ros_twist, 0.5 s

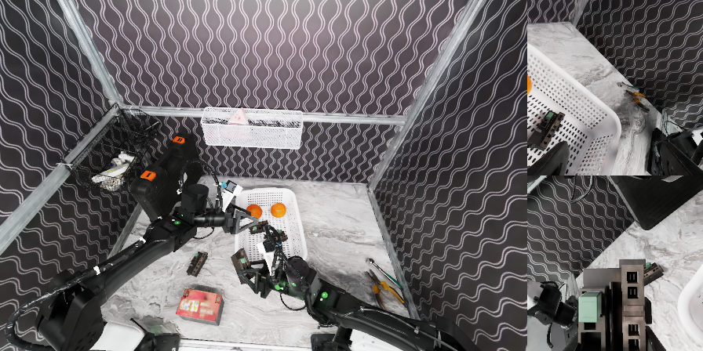R 170 -3 211, 37 89 -25, 69 -45 -57, 42. L 309 -13 278, 19 -94 -29, -72 -33 61, 73. Camera -74 -43 884, 68 -2 -73, -1 -100 1

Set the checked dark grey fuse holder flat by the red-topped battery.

right_twist: {linear: {x: -0.065, y: -0.019, z: -0.128}, angular: {x: -1.17, y: -0.21, z: 0.57}}
right_gripper: {position: 0.000}
left_twist: {linear: {x: 0.076, y: -0.084, z: -0.124}, angular: {x: 1.02, y: -0.29, z: -0.34}}
left_gripper: {position: 0.058}
